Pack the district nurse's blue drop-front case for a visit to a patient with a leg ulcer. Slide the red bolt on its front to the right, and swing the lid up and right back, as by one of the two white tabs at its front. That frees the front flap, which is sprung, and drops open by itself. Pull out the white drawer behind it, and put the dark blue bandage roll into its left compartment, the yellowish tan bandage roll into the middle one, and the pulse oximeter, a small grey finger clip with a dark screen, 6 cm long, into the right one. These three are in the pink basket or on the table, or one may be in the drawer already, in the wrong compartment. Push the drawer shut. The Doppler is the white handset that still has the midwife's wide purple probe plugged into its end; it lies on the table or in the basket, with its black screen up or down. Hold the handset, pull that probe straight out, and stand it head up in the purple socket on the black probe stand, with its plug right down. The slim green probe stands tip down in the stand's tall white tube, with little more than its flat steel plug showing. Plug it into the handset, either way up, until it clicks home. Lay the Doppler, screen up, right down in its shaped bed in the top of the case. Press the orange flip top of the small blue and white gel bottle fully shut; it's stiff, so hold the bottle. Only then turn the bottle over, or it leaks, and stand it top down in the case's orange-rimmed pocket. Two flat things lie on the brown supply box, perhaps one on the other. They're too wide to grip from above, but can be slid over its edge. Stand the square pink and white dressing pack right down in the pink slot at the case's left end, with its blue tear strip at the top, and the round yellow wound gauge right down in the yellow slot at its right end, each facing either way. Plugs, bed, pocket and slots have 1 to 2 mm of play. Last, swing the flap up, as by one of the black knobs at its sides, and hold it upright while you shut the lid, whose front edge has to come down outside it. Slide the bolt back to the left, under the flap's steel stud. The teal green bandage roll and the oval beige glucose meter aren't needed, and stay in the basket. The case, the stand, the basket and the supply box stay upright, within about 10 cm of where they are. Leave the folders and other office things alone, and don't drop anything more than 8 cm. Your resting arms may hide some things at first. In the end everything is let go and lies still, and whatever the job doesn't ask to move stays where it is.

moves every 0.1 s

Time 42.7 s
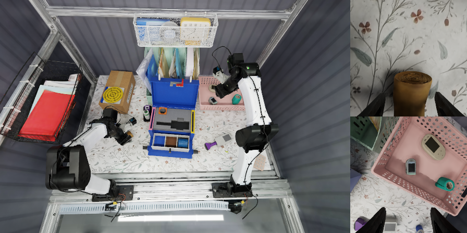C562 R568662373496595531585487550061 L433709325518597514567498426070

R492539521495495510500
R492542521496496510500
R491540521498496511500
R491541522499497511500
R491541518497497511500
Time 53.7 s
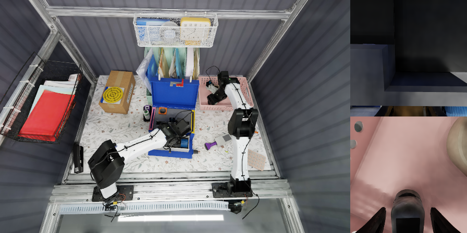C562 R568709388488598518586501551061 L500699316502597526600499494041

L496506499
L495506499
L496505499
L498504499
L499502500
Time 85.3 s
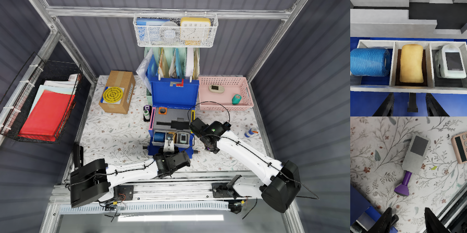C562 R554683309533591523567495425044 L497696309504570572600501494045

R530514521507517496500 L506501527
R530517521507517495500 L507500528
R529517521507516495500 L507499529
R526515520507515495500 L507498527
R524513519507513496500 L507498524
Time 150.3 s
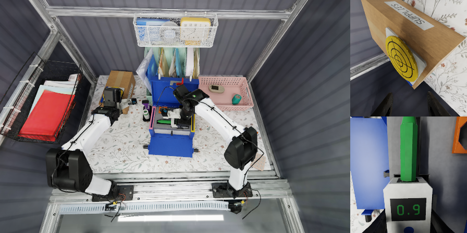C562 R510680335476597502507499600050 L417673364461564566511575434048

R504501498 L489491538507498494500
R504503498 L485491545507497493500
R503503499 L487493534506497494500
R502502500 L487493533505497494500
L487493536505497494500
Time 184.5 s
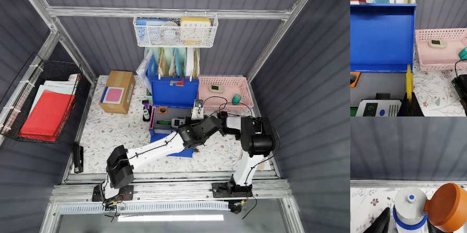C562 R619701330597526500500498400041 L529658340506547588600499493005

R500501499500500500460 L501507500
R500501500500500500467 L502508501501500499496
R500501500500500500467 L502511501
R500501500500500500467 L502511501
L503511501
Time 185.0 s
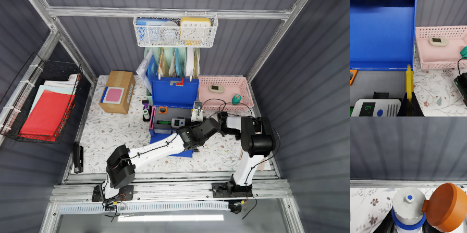C562 R619701330597525500500498400034 L529662340506547588600499493005

L503513501
L503516502
L504519502
L504523502
L504527502501500499496
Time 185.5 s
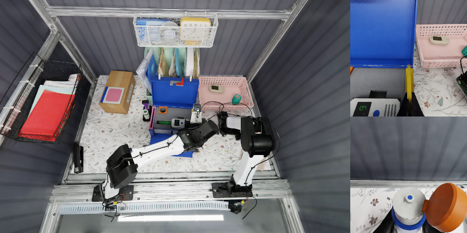C562 R619701330597525500500498400034 L529667340507547588600498493005

L504524502
L504524502
L504524502
L504526502
L504526502
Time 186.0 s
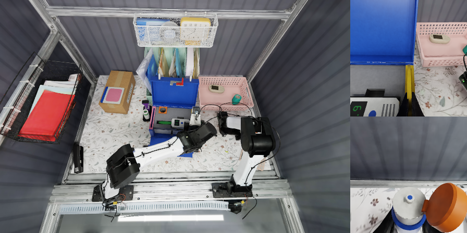C562 R619701330597525500500498400034 L529671340507545589600497493005

L504526502499500502496
L504527501
L504529501498500503496
L503531500498500503496
L503531500498500503496
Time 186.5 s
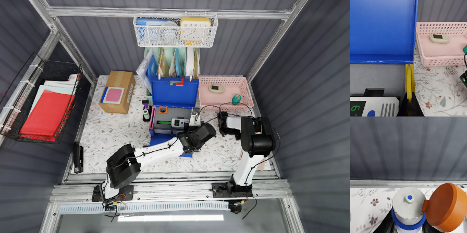C562 R619701330597525500500498400034 L529672340508544589600497493005

L503531500498500503496
L503530500497500503496
L503530501497500503496
L503529501496500503496
L503529501496500503496
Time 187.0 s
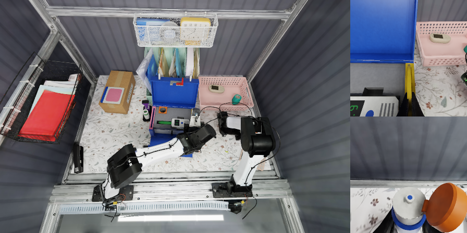C562 R619701330597525500500498400034 L529675340507544589600498493005

L503525500497500503496
L502513500
L501497500
L500497500
L500497500
L500497500
L500497500
L500497500
L500497500
L500497500
L500497500
L500497500
R498486502500497500490 L500498500500500500514
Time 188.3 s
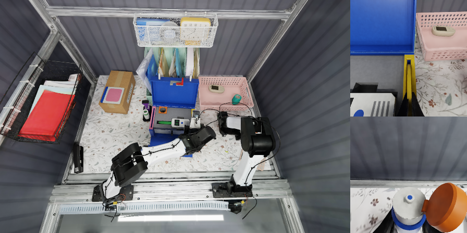C562 R619701330597525500500498400034 L530681340506546588600500493006

R495472504500494500490 L500498499500500500507
R487461503500487501490 L499492499500500500505
R480454505501481501490 L499486499
R470464504499475501490 L500474495
R466476506498473501490 L501463492
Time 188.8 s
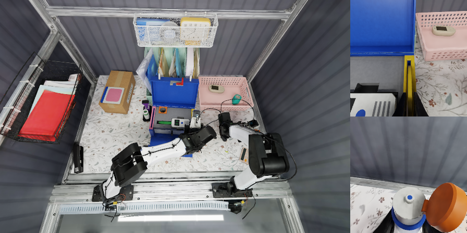C562 R613689327595526517519496402034 L530679340506547588600501493012

R464486506497472501490 L492456485501506499500
R464488506498472501490 L482454478502511498500
R474488509501480501490 L484467480501510499500
R474488510502481502490 L482477481502515499500
R472488509502480502490 L480487481502519499500
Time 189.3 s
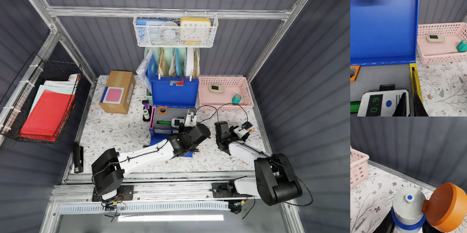C562 R604688325588528539544489411034 L524665335514545588599498485012

R475491505502482502490 L479498482501518501500
R474489505502481503490 L479487484503519498500
R472489505502480503490 L480479486505521494500
R474490505502482503490 L481485485504519496500
R472490504502481503490 L479484483504520496500
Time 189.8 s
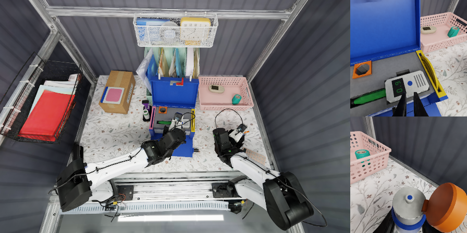C562 R594686323575531559565486425034 L510664327534546582593499463012

R471490504501480503490 L481484481504523496500
R473491503502481504490 L482491482503520498500
R473490503501480504490 L480488481503522497500
R471492502500479504490 L480487478504524497500
R473493502500480503490 L481493479503522498500
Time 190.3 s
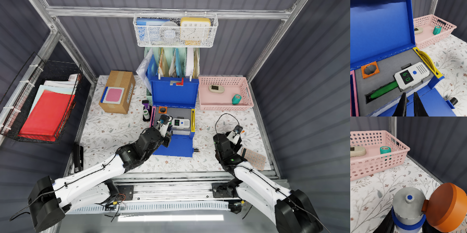C562 R587685322561533572579487440034 L499660322551543575584497445012

R471494501499479503490 L480491477503523498500
R469494500499477502490 L480493474502525500500
R472494501499480503490 L483501476501522501500
R469493500499478503490 L481500473501523501500
R466492499498476503490 L481501471500526501500
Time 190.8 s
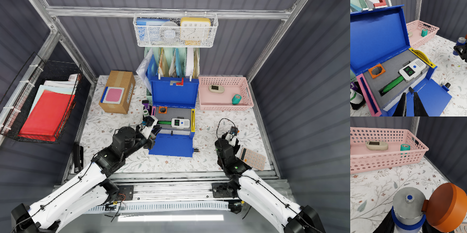C562 R578684321540537584591486462034 L486653317567537564570497429012

R461491497498472503490 L475501469500528502500
R460490496498470503490 L473498467500529501500
R459492495497469503490 L476498464500532500500
R457492495497468503490 L478495464500533499500
R454491494497467503490 L482489466501532498500
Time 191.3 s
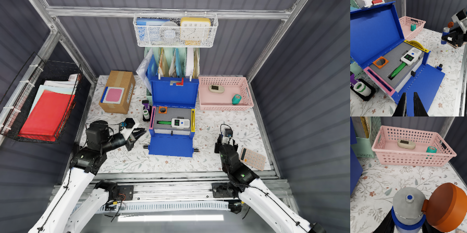C562 R567682318512542590599487493034 L469652312579538549553499415012

R452489494498467503490 L487487466502531497500
R451484494499467505490 L497491472501525496500
R451478494501466506490 L503496478500519495500
R450471495502466508490 L508497481500513495500
R449467495503466509490 L507496487500509496500
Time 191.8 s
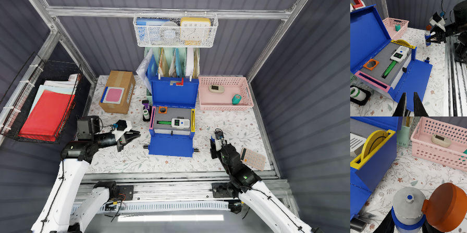C562 R554684314481551584595488530034 L465650307587537532535499406012

R449465495504467509490 L505494491500506496500
R448466494504466509490 L505494493500505497500
R449467493503466509490 L504494494500504497500
R449465493504466509490 L504495495500504497500
R449464492505466510490 L503496496499503497500
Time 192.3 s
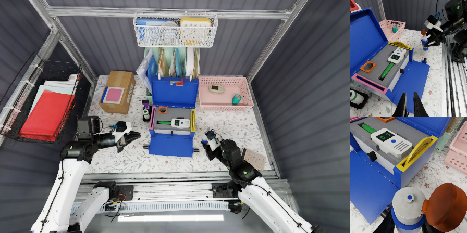C562 R542683311455556570582493557034 L466649306588536530533499405012

R449463491505466510490 L503498497499502498500
R450461492506466511490 L502498498
R450459493507466512490
R450459492507466512490
R450460491507466512490
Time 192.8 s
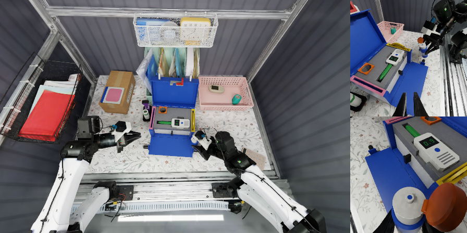C562 R528683307434560545557502582034 L466649305589535528531498405012

R450460491507466513490
R450459490507466513490
R450461488506465513490
R451462486506465513490
R453465484504465513490
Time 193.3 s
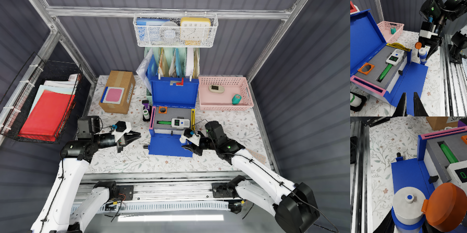C562 R513679305419557515523508597034 L466649305589535528531498405012

R455468481503465512490
R455469480502465512490
R456470480501466512490
R457471479500466512490
R459472478498466512490
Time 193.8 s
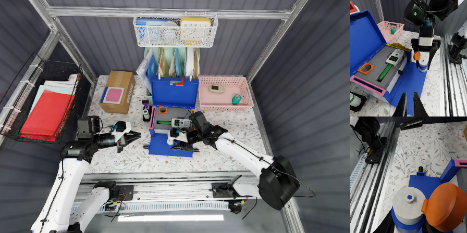C562 R497676302418554483487511599034 L466649305589535528531498405012

R461473478498468512490
R465474478497471511490
R472475479496475511490
R477476481496478510490
R481477484496482510490
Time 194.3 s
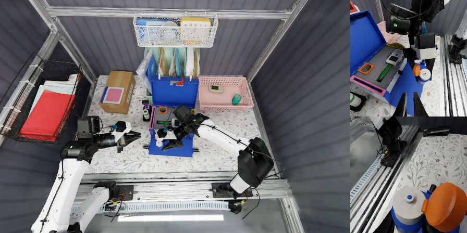C562 R486674300425552460460512591034 L466649305589535529531498405012

R484477485496485509490
R486478486495487509490
R486478487495488509490
R486478488495489509490
R486479488495490509490
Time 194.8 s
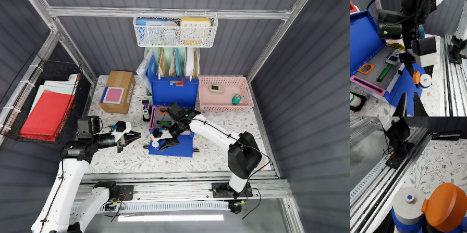C562 R482673299429551451449512585034 L466649305589535528531498405012

R487479488495491509490
R489479488495493509490
R491479489495494508490
R493479490495495508490
R493479492495496508490
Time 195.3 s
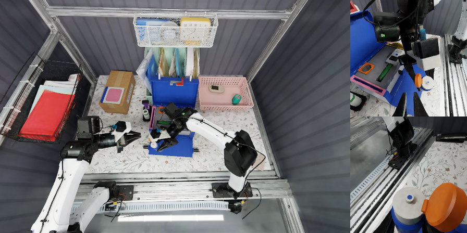C562 R481673298431551448446512583034 L466649305589535529531498405012

R493480492495497508490
R493481492495497509490
R493482493496497508490
R494486494496498507490
R496490497497499505490
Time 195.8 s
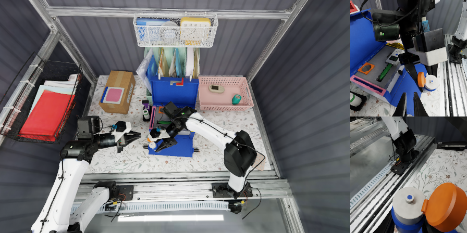C562 R479669296430545445443511581034 L466649305589535529531498405012

R499495498498499502490
R500498500
hold
hold
R501503500
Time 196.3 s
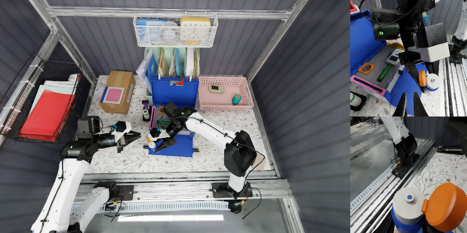C562 R479667296429543443442511581034 L466649305589535529531498405012

R500502500
R500502501
R500502501
hold
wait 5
L504501501500500500489
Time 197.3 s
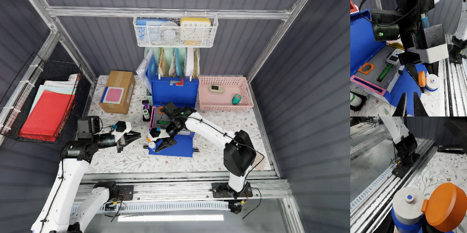C562 R479668296430543443442512581033 L466649305589535529531498405007

L507501502500499500489
L507502503
L506505502
L506509501498497500500
L507512499497497500500
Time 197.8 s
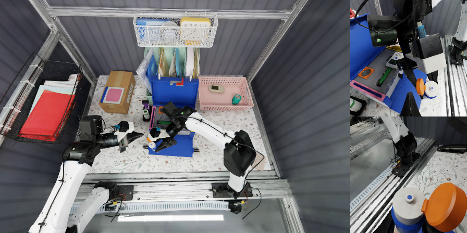C562 R479668296430543444442512581033 L470647305589534529531500405000

L506511499497497500500
L503510501497497500500
L501509503497497501500
L500509503497498501500
L499509502
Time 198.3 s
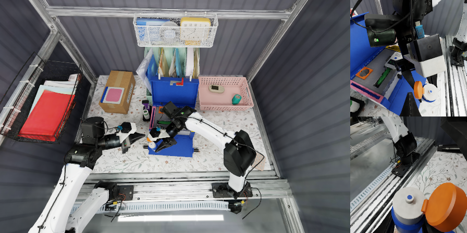C562 R479668296430543444442512581033 L471648305589534530532500405000

L499509501
L499508501
L499508501
L499506501
L500504501
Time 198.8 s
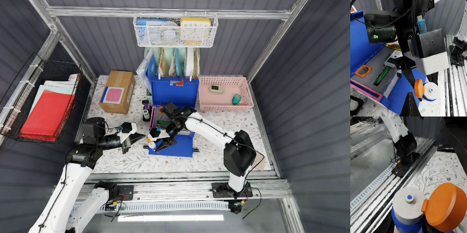C562 R479668296430543444442512581033 L471650305589535530533498406000

L500502501
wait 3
L505501496500502500500
L510502493500505500500
L514502489500507500500
L515501488501507500500
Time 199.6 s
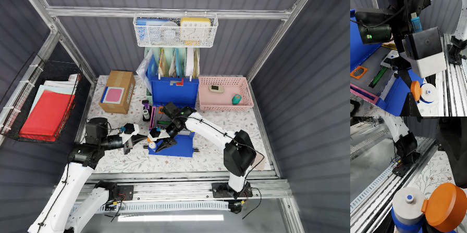C562 R479668296430544443443513581033 L473651304589536527530498405000

L511501490500506499500
R498498501 L513499487500507498500
R496497500501500503490 L514498484499509498500
R496497500501500504490 L515498482499510498500
R495496500501500504490 L514498482498510497500
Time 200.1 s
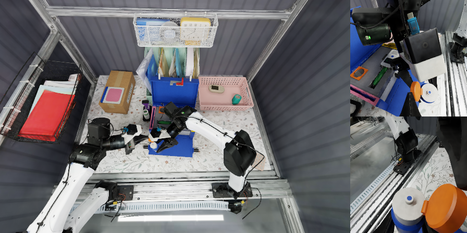C562 R480669296431545443443515581034 L475652304588538528530501405000

R495495501501500505490 L516498479498511496500
R494495501502500505490 L517497477497513496500
R494495501502500505490 L518498475497513496500
R494494501501500505490 L516502474494513497500
R496493499500500505490 L510504480493509498500
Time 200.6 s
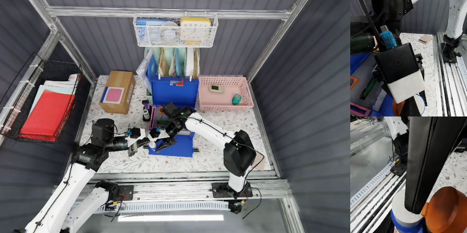C562 R478669297429544445442510581034 L479650299591535520520502402000

R501496498 L504503488495505499500
R505499497497500498490 L502501492497504499500
R506501496497500497490 L502501492497503499500
R506501497498500497490 L502500492497503499500
R505501498 L502500493498503499500
